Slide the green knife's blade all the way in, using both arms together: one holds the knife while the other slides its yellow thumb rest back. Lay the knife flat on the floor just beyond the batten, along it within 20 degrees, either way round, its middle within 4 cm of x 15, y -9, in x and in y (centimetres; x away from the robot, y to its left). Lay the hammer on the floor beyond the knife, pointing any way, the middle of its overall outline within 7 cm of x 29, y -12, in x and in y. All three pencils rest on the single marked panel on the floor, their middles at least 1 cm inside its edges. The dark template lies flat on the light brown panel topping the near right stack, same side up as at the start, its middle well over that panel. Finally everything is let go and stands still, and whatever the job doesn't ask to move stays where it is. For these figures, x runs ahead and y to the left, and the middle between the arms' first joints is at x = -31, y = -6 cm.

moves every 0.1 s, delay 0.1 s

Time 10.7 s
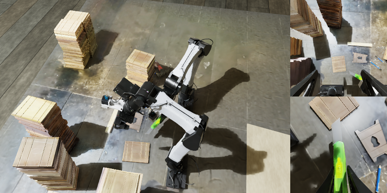C552 R522774423474593473425499566030 L479718391449585515516492598095

R436493514500477496490
R433493508496474498490
R428489505493474501490
R426487503492474502490
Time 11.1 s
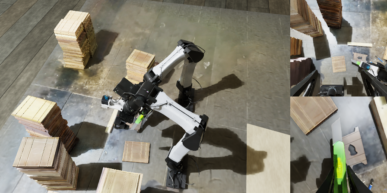C552 R500776432486596475419504559030 L479718391449585515516492598095

R425487504492475503490
R427488504492477503490
R429489506493478503490
R437489505494480502490
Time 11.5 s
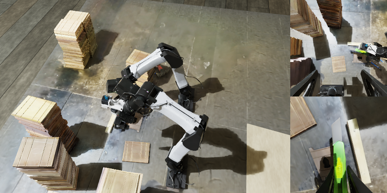C552 R473776436490595469410505544030 L479718391449585515516492598095

R442490505494481501490
R444499503494483505490
R443509502494485508490
R459520501495489508490
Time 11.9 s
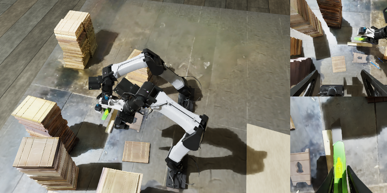C552 R450779440491593466405502531030 L479718391449585515516492598095

R471525498495492506490
R485519496496494505490
R487511493495495506490
R490505494495496506490
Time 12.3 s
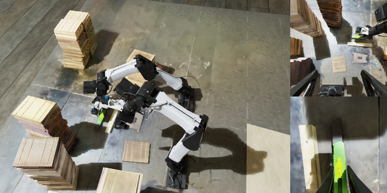C552 R443790442492593465403501526030 L479718391449585515516492598095

R494505494495497504490
R496503495496498503490
R496500496497498502490
R498499497498498502490
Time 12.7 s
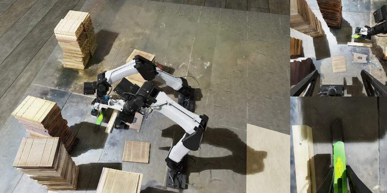C552 R442792441489592462403499525030 L479718391449585515516492598095

R498499498
R498499498
R499499498
R499499498
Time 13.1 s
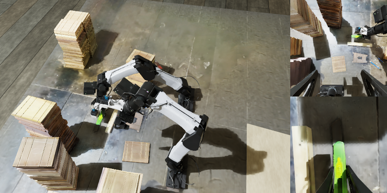C552 R442792441489592462403498525030 L479718391449585515516492598095

R499499498
hold
hold
R500499499499500500526
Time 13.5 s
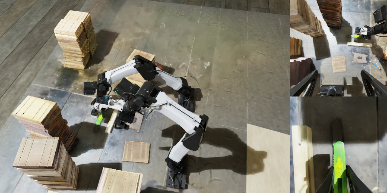C552 R442792441488592462403498524030 L479718391449585515516492598095

R500499499499500500526
R500499499499500499524
hold
hold
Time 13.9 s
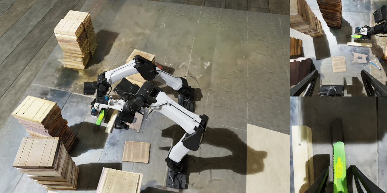C552 R442792440488591461403498524056 L479718391449585515516492598095

hold
hold
R504487501500500498500
R508474503500500497500
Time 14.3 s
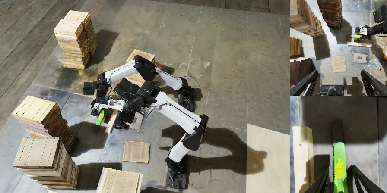C552 R442792440489591461403499523056 L479718391449585515516492598095

R498449509497499503500
R488427515494498510500
R495445534484498511500
R510471549475497509500
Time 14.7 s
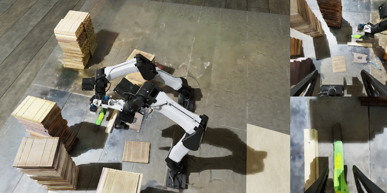C552 R441783443489590457403499523056 L479718391449585515516492598095

R518493547473496506506
R512502536475496508506
R502494511483495510500
R500491492489494509500
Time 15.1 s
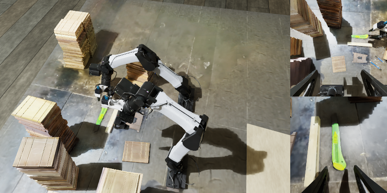C552 R445782462485578439403502526061 L479718391449585515516492598095

R499491486494495506500
R500493490497496504500
R501495492498498502500
R501496494
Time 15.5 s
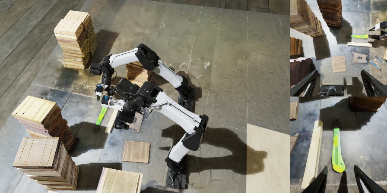C552 R445781461484573433402499522061 L479718391449585515516492598095

R501496495
R501496497
R500496499
R500495500
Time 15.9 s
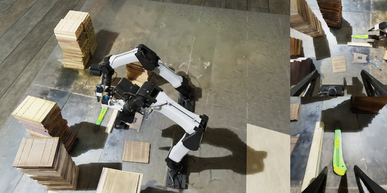C552 R445781459485572432402499521061 L479718391449585515516492598095

R499495501
R499494501
R499494501
R499495501
R499495501
R499496501
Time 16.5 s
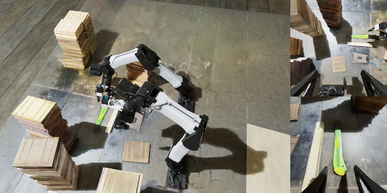C552 R445781459484572432402499521061 L479718391449585515516492598095

hold
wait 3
R499511503
R498522505500499501500
R499531505
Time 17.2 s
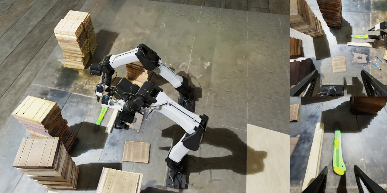C552 R445780459484572432402497521061 L479718391449585515516492598095

R502539503500499499500
R504540502500499497500
R503538502500500496500
R503532502500500496500
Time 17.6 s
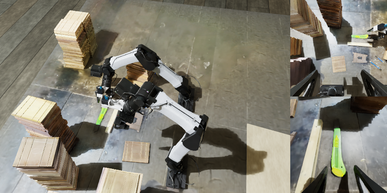C552 R445784459483572433402495520061 L479718391449585515516492598095

R504527502500500497500
R504524502499500496500
R505524502499500496500
R504522502499500496500
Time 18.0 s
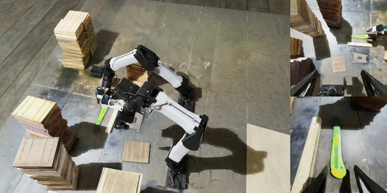C552 R444786459482572433402495520061 L479718391449585515516492598095

R504522502500500496500
R504520502500500496500
R503512502
R501505502
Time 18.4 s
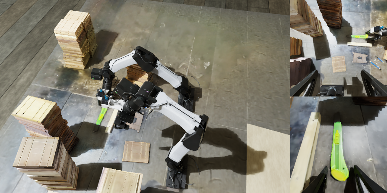C552 R445791460485572432402498520061 L479718391449585515516492598095

R501501501
hold
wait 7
R501501501500500500460 L489504513505505503493
R501501501501500500460 L478508527510509507493
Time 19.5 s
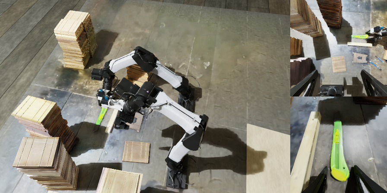C552 R445791460485571432402499520053 L478718391449585515516492598094

R499501501501500501460 L467524543514516506480
R498501502502500501462 L461534553517521506483
R498501502502500501462 L457540559519524505475
R498501502502500501462 L454545563520526504483
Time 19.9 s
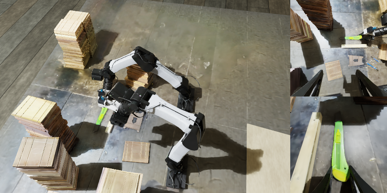C552 R446791459485571431402499520039 L472729401452583530528482594069

R498501502 L455546565521528504475
R498500502 L457545566522528504483
R498500501 L461544564523529504474
R498500501 L464544563523529503483
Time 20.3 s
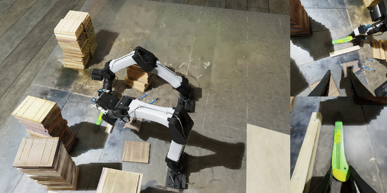C552 R446791459485571431402499520039 L461749418466578553547466581036

R499501502 L466547559523528503477
R499501502 L468548556523527504485
L466551548521523507483
L462550542519519510491
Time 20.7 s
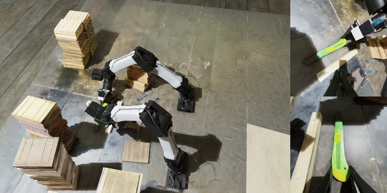C552 R446791459485571431402499520039 L452771434485569571562450561005

L465532531515513512500
L470515521512509512500
L479495513510506511500
L484486510508504509500
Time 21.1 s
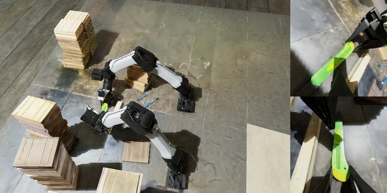C552 R446791459485571431402499520039 L445787441491561578569447549000

L490488507506503506500
L495493505505503503500
L496494504504503502500
L497495503504503502500
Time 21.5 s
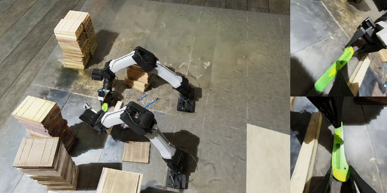C552 R446791459485571431402499520039 L442785443489558581572449547000

L497497503503502502500
hold
hold
hold
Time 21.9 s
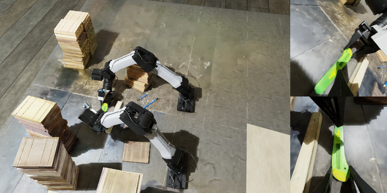C552 R446791459485571431402499520039 L442784443489555583574449544000

hold
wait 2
L499507499499502500500
L499515499499504499500
L500520499499504499500
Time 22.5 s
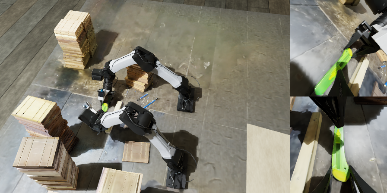C552 R446791459485571431402499520039 L441785444490555583575450543000

L504522498499503498500
L507519497
L507516497
L507513497
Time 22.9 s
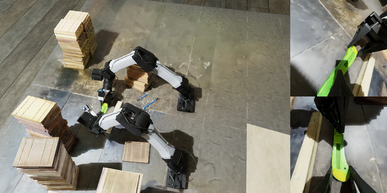C552 R446791459485571431402499520039 L440790443492555583576450541000

L508513496
L508511497
L509511497498500497500
L509511497498500497500
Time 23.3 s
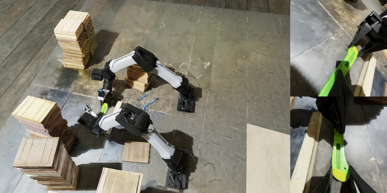C552 R446791459485571431402499520039 L440790443491554583577451540000

L509511497498500497500
L509511496498499496500
L509510496498499495500
L509510496497499495500
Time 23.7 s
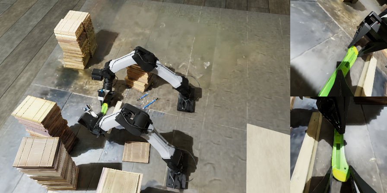C552 R446791459485571431402499520039 L440791444491553584578452539000

L508509496497499495500
L508509496497499495500
L507509496497499495500
L507509496497499495500
L507508496497499495500
L506508496497499495500
L506508496497499495500
L506508496497499495500
